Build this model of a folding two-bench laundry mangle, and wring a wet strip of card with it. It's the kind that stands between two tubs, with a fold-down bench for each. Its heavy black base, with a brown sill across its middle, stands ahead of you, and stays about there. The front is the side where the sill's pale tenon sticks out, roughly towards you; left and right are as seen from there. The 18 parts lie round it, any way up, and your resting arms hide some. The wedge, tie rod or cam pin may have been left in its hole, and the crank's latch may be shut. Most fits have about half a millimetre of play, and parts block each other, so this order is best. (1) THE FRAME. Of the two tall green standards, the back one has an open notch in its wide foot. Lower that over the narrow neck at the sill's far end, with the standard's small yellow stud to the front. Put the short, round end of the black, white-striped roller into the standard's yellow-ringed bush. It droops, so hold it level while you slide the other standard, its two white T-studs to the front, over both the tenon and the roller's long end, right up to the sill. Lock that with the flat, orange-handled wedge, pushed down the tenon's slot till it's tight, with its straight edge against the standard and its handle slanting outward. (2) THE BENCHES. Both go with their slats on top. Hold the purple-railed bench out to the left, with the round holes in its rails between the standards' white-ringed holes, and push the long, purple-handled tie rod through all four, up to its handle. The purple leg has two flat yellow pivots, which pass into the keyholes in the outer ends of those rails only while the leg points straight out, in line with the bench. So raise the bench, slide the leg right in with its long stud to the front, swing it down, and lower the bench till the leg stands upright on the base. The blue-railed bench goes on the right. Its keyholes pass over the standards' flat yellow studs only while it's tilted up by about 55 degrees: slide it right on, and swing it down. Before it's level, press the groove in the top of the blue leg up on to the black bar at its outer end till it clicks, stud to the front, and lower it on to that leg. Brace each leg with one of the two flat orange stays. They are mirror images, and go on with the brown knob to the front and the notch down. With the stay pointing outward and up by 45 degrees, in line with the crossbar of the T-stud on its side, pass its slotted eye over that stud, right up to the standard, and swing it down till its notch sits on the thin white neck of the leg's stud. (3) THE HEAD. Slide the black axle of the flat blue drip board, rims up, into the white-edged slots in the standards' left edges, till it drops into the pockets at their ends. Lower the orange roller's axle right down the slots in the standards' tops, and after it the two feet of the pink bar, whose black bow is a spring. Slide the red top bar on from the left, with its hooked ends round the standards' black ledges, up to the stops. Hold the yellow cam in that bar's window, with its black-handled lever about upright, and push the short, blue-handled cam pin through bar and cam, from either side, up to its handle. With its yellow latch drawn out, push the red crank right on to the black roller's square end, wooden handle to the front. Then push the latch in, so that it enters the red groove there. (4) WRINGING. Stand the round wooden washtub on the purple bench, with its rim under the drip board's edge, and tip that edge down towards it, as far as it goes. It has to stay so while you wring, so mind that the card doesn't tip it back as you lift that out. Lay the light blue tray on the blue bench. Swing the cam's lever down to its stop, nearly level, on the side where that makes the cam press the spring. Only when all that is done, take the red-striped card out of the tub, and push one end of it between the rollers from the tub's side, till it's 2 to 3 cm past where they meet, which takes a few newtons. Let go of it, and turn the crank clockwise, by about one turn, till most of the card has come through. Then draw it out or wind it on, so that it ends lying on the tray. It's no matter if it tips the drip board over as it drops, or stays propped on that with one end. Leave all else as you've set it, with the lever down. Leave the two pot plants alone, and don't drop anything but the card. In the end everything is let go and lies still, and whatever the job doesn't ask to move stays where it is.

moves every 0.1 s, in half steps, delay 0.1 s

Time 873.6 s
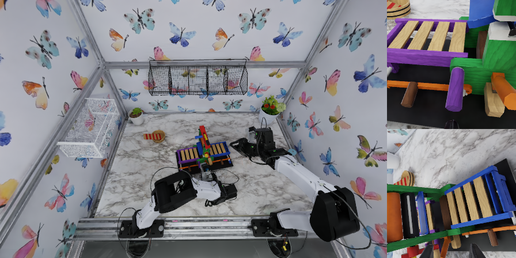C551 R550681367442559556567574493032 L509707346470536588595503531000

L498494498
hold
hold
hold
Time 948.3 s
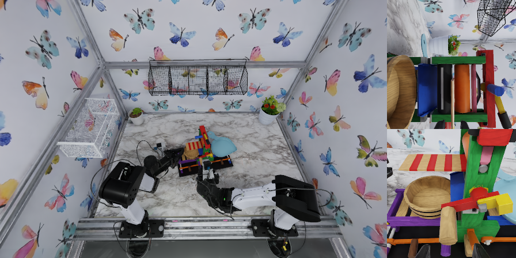C551 R513690345481526595598501519038 L486683365574499568501400498014

R489500522
R487498521
R491498514
R491498512
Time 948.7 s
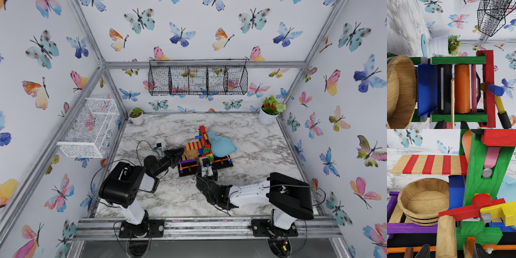C551 R512691349482526595598500519038 L486683365574499568501400498014

R491500512
R491502516
R491502518
R493500512
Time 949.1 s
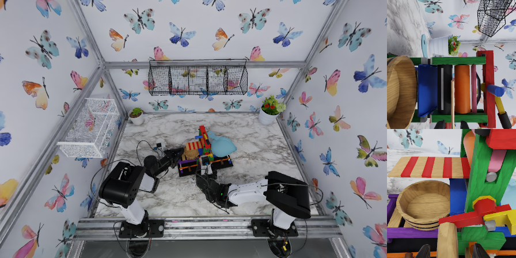C551 R512692351481526595598500519038 L486683365573499568501400498014

R494498506
R494498500
R496498500
R496500500
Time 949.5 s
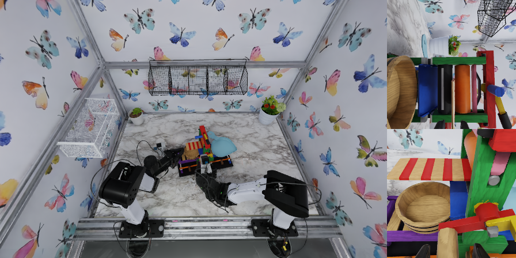C551 R511692352481526595598500519038 L486684365573499568501400499014

R496498500
hold
R498500500500498502471
R498500500500498502471
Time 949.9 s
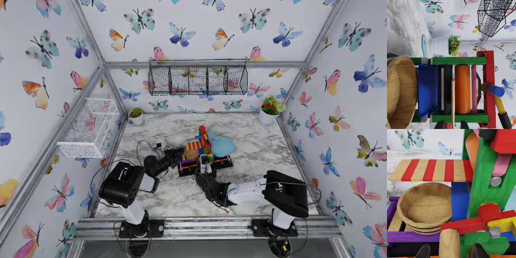C551 R511692352480525595598501520031 L486684365573499568501400499014

R500502500500500500485
R502502498500500500493
R502504500500500500493
R502504500500500498493
hold
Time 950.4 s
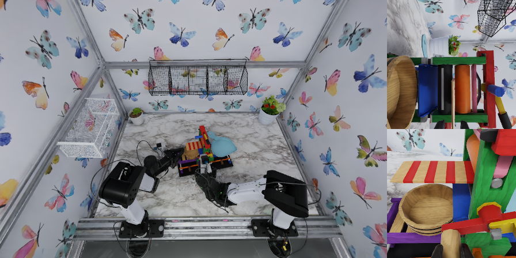C551 R511691352480525595598502520016 L486684365573499568501400499014

hold
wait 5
R498486496498498500490
R494468494
R502452496
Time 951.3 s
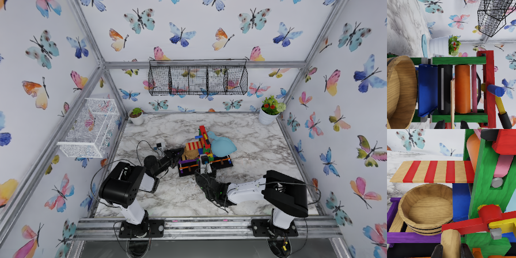C551 R511692352480525595598501520016 L486684365573499568501400499014

R508432500
R520426505502500506490
R534430510502504504490
R549446512
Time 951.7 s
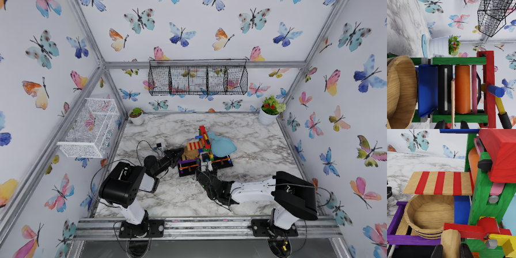C551 R511685352477526594597502523016 L486684365573499568501400499014

R559462513
R565482513
R567498513
R562518511498502494490
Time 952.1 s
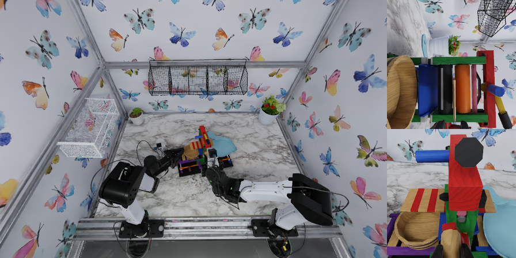C551 R518679354478524594597504522016 L486684365573499568501400499014

R558532511498502494490
R544544508
R532550506
R510548500
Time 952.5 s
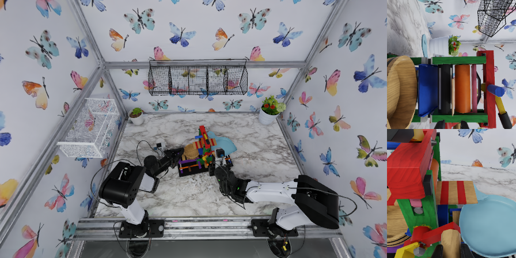C551 R528684356481525595598501519016 L486684365573499568501400499014

R496544498
R484542495
R478538493
R470530491
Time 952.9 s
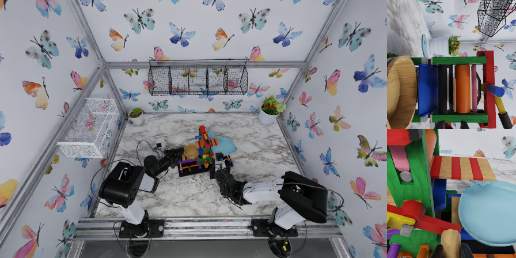C551 R527694356480527594598500521016 L486684365573499568501400499014

R466524490504502504490
R462514490502506504490
R456508490500506502490
R456496490500506500490
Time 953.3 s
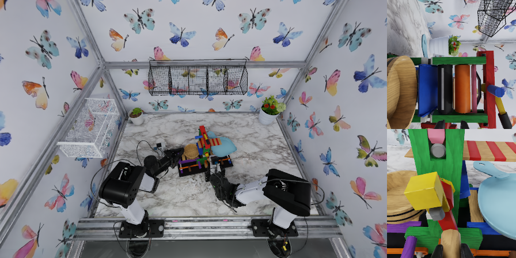C551 R522698355477525594597501523016 L486684365573499568501400499014

R456488490
R458474490
R460464490
R470454493
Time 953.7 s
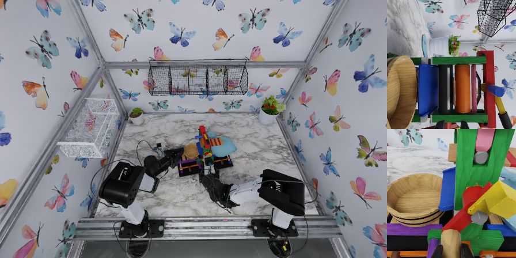C551 R514696353479525595598501522016 L486684365573499568501400499014

R476446493
R488434497
R496422500500500508490
R512418503500502508490
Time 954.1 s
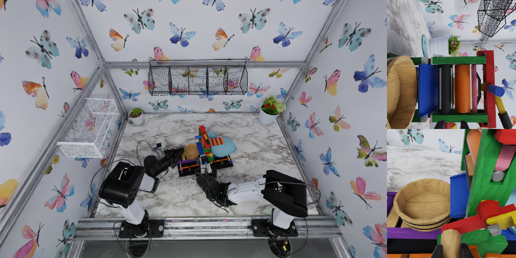C551 R511692352480527594598498522016 L486684365573499568501400499014

R524422505502504508490
R542436510502506504490
R553454513
R562476511
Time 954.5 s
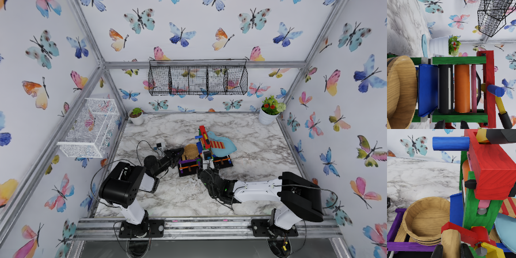C551 R513682353478525594597503522016 L486684365573499568501400499014

R565488513
R565508513
R560522511
R552538508
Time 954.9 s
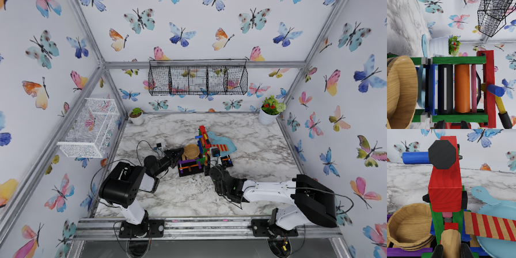C551 R522679355479524595598504521016 L486684365573499568501400499014

R542548508496500494490
R526552505
R506548502
R490540498502496506490
